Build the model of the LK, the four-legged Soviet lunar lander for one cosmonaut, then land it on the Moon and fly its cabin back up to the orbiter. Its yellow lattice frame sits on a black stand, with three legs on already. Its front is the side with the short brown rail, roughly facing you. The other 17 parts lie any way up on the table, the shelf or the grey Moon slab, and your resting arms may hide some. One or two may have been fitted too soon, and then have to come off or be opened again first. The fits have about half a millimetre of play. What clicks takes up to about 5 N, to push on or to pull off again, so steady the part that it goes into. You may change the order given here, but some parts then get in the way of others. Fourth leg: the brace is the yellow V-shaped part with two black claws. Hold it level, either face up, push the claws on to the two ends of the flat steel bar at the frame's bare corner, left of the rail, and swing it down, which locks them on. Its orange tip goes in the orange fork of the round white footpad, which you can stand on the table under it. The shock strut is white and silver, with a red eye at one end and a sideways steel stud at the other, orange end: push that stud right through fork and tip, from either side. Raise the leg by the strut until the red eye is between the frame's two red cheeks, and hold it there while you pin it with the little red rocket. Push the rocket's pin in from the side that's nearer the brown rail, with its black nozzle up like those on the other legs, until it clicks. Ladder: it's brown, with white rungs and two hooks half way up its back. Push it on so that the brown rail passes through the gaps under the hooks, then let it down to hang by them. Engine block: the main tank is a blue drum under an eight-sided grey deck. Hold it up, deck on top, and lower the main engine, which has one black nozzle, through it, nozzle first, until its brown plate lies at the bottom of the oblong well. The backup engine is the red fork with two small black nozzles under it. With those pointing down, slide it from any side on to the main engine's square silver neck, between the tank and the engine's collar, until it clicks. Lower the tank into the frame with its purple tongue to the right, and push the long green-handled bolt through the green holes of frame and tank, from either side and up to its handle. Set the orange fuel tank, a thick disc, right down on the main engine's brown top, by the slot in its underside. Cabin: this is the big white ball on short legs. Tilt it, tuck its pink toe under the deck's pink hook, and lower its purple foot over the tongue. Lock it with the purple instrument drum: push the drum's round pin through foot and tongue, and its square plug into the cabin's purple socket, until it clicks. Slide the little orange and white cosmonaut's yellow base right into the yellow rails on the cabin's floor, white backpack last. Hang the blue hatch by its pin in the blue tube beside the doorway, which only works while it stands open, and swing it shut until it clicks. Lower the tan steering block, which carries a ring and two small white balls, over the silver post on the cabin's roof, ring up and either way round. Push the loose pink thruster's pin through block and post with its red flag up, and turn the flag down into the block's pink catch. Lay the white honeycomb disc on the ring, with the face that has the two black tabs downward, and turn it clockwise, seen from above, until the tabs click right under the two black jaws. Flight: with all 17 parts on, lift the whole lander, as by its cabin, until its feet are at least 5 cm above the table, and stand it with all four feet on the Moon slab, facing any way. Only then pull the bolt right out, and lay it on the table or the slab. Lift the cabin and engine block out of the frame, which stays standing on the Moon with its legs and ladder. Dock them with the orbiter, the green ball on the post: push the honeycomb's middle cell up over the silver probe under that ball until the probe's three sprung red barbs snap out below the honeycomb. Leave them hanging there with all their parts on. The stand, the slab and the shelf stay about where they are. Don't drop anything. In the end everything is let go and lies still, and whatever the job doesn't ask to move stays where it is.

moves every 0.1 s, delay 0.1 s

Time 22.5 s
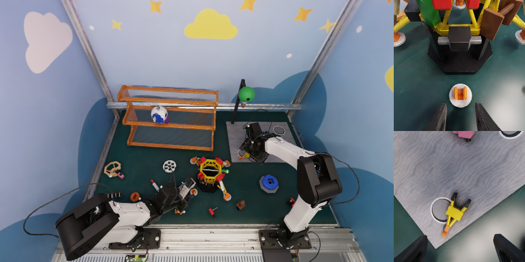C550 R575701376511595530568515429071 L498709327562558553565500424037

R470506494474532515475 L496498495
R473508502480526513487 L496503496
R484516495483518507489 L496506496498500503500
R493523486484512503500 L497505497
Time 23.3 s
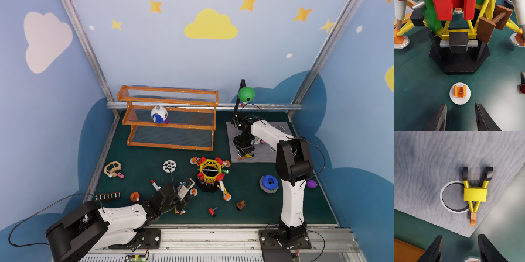C550 R564705380500600508540508409042 L497708326562557553565501424037

R502506487493501498500 L498502499
R502505487493501498500 L498502499
R502505488494500498500 L498502499
R502505488494500498500 L498502499
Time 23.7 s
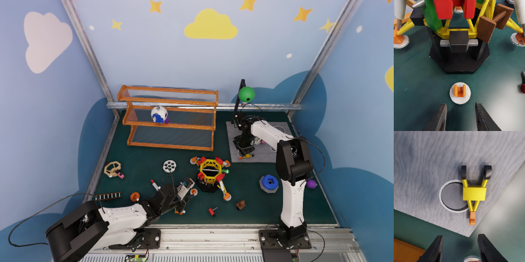C550 R564705380499600508539507408042 L497708326562558553565501424037

R503505488494500498500 L498502499
R502505488494500498500 L498502499
R502505488494500498500
R502505488494500498500
R503505488494500498500
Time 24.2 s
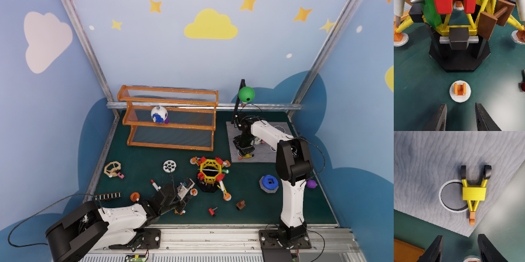C550 R564705380499600508539507408042 L497708326562559553565501424037

R502505488494500498500
R502505490494500498500
R502505491495500498500
R502505491495500498500
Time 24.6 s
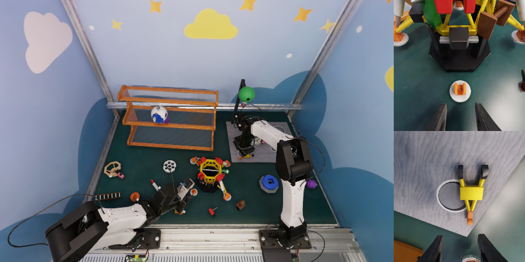C550 R564706379500600506539505408042 L497708326562559553565501424037

R501504492496500499500
R501504492496500499500
R501504492496500499500
R502504492496500498500
R502504493496500498500
R502504493496500498500
R502504494497500498500
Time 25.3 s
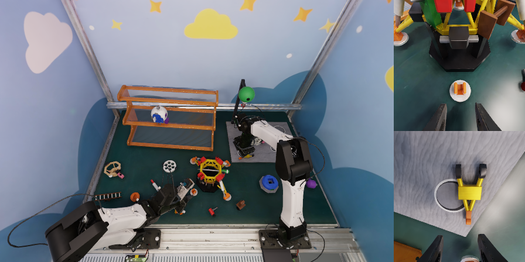C550 R564706378500600505539505408042 L497708326562559553565501424037

R501503494497500499500
R501503495497500499500
R501503495497500499500
R501503495497500499500
R501503495497500499500
R501503495497500499500
R501502495
R501501497
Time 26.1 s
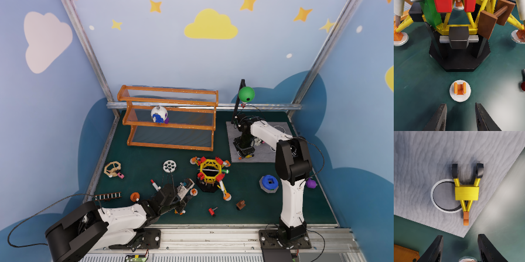C550 R565707377501600503539502408042 L497708326562559553565501424037

hold
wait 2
R499505499
R499511499500499499500
R499515499
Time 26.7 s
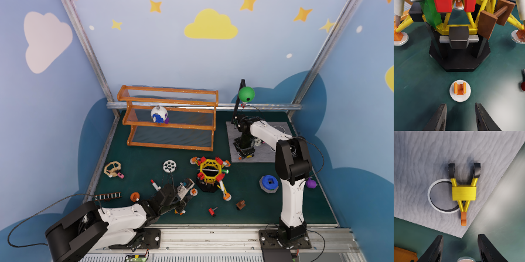C550 R565707377501600502539502408042 L497708326562559553565501424037

R500518499
R501516501
R501510502
R501509502
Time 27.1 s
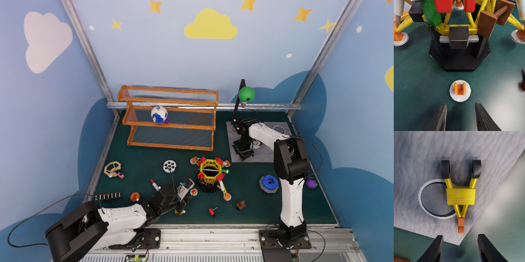C550 R564711376501600501540500408042 L497708326562559553565501424037

R501509501501500499500
R502511500
R502511500
R502509500
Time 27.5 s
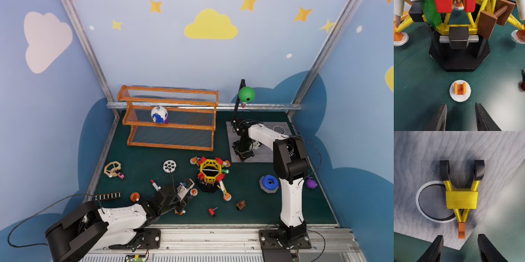C550 R564713376501600501540500408042 L497708326562559553565501424037

R501506501
R501504502
R501504501
R502504501
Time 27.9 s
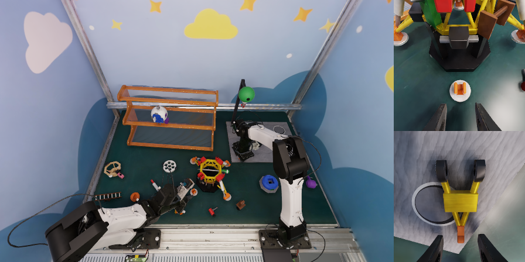C550 R564714376501600501540500408042 L497708326562559553565501424037

R502504501
R502504500
R502504500
R502504500
R502503500
R502503500
R502503500
R502502500
R502502500
R502502500
R502502501
R502502501
R502502501
R502502501
R502502501
R502502500
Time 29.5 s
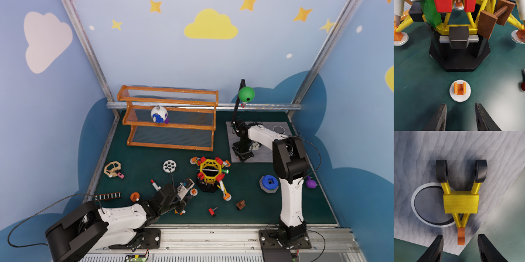C550 R564715376501600501540501408042 L497708326562559553565501424037

R502501500
hold
hold
hold
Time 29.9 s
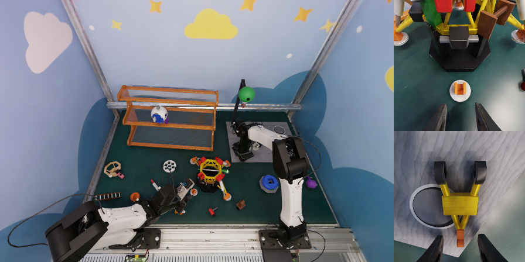C550 R565715376502600501540501408042 L497708326562559553565501424037

R500499501500500499460
R500499501499500500460
R500499500499500500479
R500499501500500500493
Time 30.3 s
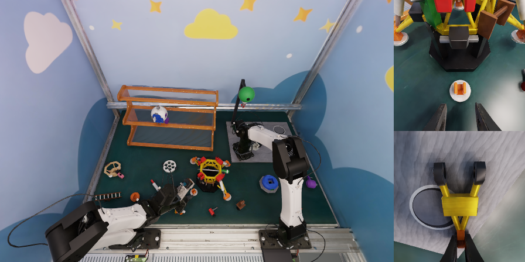C550 R565715376502600501540500408008 L497708326562559553565501424037

R500499501500500500493
R500499501500500500493
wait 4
R498494501500499501493 L500504490490503499500
R497489501499498502493 L500507479481505499500
R489477505505495507493 L507487479476505491500
R481466508511492511493 L515465484474504484500
